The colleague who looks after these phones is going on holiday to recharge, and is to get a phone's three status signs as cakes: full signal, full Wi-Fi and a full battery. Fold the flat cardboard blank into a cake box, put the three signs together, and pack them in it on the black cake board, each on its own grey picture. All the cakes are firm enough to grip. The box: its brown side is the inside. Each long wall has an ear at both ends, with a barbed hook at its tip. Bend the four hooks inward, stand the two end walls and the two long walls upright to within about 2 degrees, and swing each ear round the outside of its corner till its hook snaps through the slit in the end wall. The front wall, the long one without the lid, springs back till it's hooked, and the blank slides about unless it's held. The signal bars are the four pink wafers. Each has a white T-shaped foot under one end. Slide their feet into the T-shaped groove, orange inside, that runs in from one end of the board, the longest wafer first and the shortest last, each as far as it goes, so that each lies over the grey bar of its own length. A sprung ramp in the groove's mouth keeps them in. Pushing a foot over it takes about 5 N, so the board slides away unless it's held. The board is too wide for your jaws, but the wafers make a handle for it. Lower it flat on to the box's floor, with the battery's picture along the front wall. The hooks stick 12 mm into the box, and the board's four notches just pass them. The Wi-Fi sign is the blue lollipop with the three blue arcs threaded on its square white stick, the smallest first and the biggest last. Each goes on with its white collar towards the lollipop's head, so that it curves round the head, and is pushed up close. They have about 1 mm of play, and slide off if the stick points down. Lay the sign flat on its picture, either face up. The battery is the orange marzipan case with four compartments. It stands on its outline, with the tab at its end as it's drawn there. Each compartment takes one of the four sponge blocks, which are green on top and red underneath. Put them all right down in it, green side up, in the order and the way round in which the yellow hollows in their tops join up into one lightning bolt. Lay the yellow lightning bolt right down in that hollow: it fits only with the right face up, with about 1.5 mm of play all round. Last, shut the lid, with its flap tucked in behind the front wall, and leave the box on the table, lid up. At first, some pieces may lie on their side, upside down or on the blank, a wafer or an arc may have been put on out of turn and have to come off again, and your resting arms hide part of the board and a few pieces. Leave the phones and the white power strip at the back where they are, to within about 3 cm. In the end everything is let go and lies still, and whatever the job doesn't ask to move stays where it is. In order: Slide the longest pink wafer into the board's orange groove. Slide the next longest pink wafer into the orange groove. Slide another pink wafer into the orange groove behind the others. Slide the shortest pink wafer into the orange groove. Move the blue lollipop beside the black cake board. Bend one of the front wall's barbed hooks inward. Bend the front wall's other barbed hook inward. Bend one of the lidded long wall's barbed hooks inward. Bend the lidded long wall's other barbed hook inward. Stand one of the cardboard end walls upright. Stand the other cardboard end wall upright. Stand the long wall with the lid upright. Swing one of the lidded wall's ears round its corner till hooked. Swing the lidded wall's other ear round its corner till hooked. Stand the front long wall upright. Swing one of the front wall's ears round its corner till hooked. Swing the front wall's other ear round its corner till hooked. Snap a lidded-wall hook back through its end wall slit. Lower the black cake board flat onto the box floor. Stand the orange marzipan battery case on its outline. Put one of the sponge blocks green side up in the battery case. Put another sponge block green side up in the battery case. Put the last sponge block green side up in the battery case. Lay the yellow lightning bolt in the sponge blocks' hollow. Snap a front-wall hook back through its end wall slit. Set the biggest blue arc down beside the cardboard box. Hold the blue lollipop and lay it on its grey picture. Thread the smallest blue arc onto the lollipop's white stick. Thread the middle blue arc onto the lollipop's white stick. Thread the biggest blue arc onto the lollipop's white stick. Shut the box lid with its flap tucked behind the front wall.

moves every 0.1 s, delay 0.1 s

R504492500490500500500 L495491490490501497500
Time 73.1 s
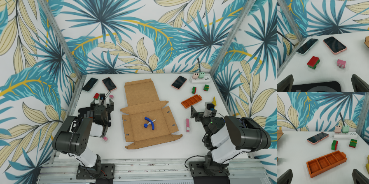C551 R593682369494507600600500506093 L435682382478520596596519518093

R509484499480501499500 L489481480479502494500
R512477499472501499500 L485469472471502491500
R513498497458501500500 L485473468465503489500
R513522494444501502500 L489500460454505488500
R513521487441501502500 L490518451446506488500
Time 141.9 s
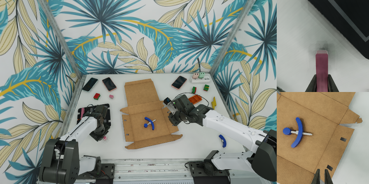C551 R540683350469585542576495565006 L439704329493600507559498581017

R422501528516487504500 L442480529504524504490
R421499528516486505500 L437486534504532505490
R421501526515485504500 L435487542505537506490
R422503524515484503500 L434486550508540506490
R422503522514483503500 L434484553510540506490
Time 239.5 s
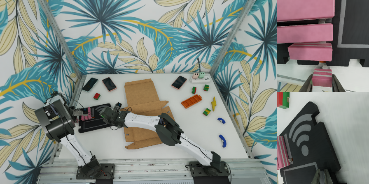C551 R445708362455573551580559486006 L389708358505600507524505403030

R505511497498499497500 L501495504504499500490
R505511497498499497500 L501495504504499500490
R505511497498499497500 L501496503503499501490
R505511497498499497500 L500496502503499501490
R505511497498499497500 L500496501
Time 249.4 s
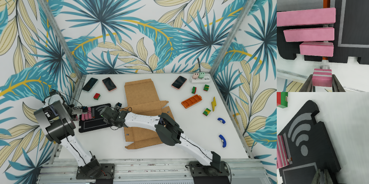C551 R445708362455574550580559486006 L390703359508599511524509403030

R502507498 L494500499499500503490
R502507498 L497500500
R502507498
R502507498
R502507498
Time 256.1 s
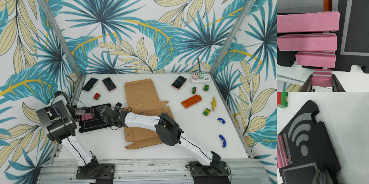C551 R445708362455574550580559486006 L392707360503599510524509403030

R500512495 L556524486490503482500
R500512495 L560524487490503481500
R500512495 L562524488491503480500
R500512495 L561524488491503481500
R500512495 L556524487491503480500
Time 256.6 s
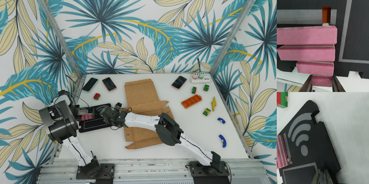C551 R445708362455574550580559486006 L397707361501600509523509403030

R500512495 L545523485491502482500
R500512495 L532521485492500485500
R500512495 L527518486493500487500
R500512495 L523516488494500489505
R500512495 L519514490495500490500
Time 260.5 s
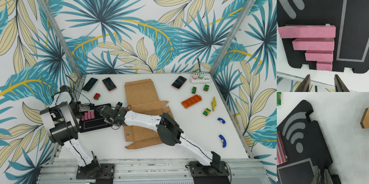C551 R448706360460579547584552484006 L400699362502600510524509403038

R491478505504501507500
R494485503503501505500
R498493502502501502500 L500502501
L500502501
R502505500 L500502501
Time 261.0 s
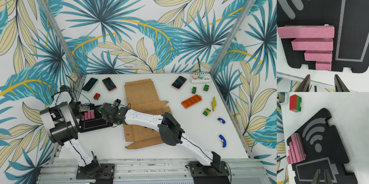C551 R445698362453573550579560486006 L400699361502600509524508403038

R502506500 L501502500
R502505499
R502505499
R502506499
R502506499
R502506499
R502505499
R502505499
R508505499
R515504498499499497500
R521498498500498497500
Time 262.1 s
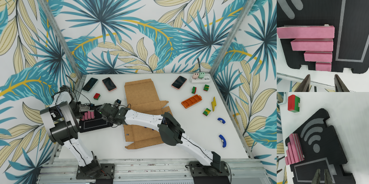C551 R447701361456574550580558486006 L400700361503600509524508403038

R520484501501497500500
R523474503503496502500
R527472503503496502500
R534476503503495500500
R537480502502494499500
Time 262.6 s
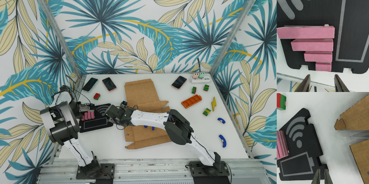C551 R459700358460578549585552487006 L401700361503600509524508403038

R542483500502493498500 L507490499
R546483498501492497500 L514481498500499500500
R551481496502492496500 L537482494499497500500
R555480496502491495500 L557483492499495501500
R561480494502490494500 L571488487499492501500
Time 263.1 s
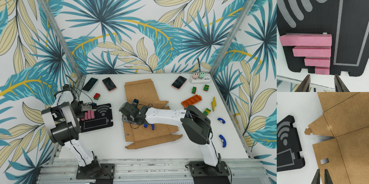C551 R481695356464580547589545492006 L407698362504600508524507403038

R566481493501490493500 L572493484497489502500
R571483492501489492500 L568496484497486502500
R574485490500489490500 L566497486497485503500
R577488488500488489500 L565497486498484503500
R578489487499487488500 L565496487498484504500
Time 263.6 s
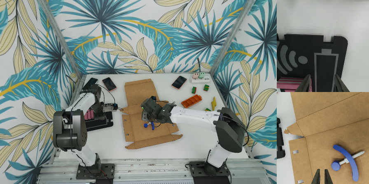C551 R510686354468582547593536500006 L441697358505600505527503404038

R579491485498487487500 L564495487499483504500
R579491484498486486500 L564495488499483504500
R579493482497486486500 L565495492499483503500
R579494480496485486500 L566496495499483503500
R579495479496485485500 L566498495499483503500
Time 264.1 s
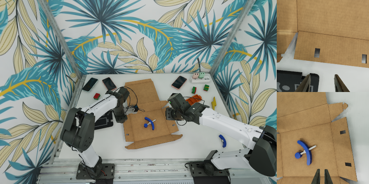C551 R544679352476585548597523508006 L473697352504600502535500406038

R577495478495484485500 L566498494499483504500
R576496477495483486500 L565498494499484504500
R575496477494482486500 L564498495499485504500
R562497478494481489500 L545508497500487504500
R548496480494480491500 L527518498500489504500
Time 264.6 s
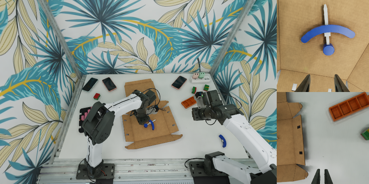C551 R580673348490588547599505511006 L504698348504600499545497411038

R521495487496482496500 L507517500500491504500
R502494494499484499500 L500509506502493502500
R491495498500487502500 L500502507503496501500
R491495500500492503500 L499500507503498501500
R493495501501494503500 L498500506503498501500
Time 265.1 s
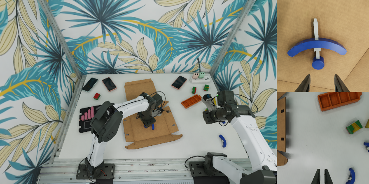C551 R591674344492591541597498522006 L508702346502600497552496414038

R493494502501496503500 L498500506503499501500
R495495502501497503500 L498500506503499502500
R496497502 L498500504
L498500503
L499500502
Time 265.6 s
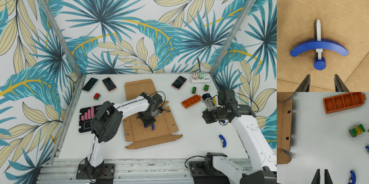C551 R589672344488590542596500528006 L508702347502600499553498415038

hold
hold
hold
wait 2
L500508502
L499516503
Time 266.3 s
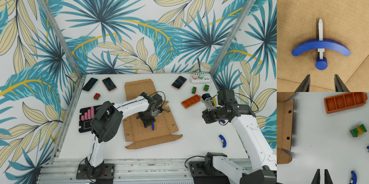C551 R588672344487590541596501528006 L508702348501600499553499415038

L499521503
L497523502
L497521501
L498518501
L498513501
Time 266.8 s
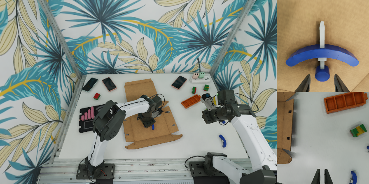C551 R588672344487590541596501528006 L508708348500600499553499415038

L498509500
L497506499
L496505499
L496505498
L496504498
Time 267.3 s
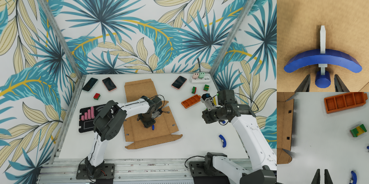C551 R588672344487590541596501528006 L509710349501600500553499415038

L496503498
L498502499
hold
hold
hold
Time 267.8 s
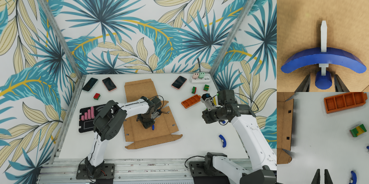C551 R589672344487590541596501528006 L507711349501600499553499415038

L500500500499500499478
L500500500500500499478
L500500500500500500489
L500499499500500500493
L500499499500500500493
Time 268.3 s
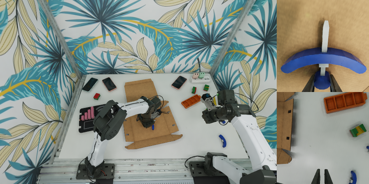C551 R589672344487590541596501528006 L507711349501600500553499415023

L500500499500500500493
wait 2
L499489499504500494490
L498479498508500487490
L498461498507500488504
L504442503506500489500
L503442506505500490490
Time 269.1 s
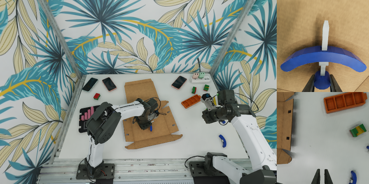C551 R589672344487590541596501528006 L504709346504600502553499415023

L490450499503501493490
L469470490500501496504
L455486484
L445497479499501499490
L444498479
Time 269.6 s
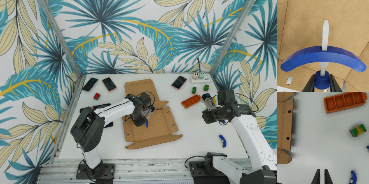C551 R589672344487590541596501528006 L494696345510599506554500416023

L444497481502503496504
L443496484503504495500
L440498483503504495490
L438500482503505496490
L437501480503507496504
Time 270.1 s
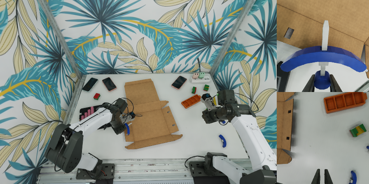C551 R589672344487590541596501528006 L468699336508600504557499418023

L437502479502508497500
L442504479501509497490
L447505479501511497490
L470514485500512499504
L489521493499512501500
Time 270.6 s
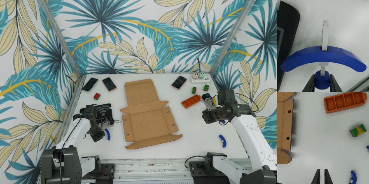C551 R589672344487590541596501528006 L437703326508600505561499421023

L504522500498511504490
L503520506497506509490
L501513509499503509504
L499509509501500507500
L497504507501497505490
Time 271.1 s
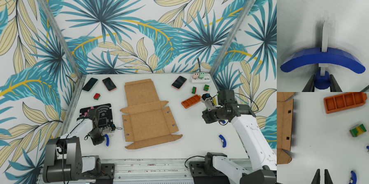C551 R589672344487590541596501528006 L437711323503600497550496413023

L498501505501497504490
L499499505500497503504
L499499505500498504500
L492499501500498503490
L486500497500498503490
